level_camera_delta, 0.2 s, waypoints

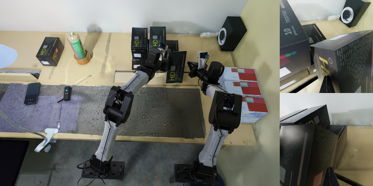R 282 797 652, -47 22 85, 87 23 43, 0. L 146 787 666, 58 45 68, 81 -20 -56, 0. Camera 950, -1 87 49, 100 1 0

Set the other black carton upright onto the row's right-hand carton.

R505523486492499500500 L488524485495496501500
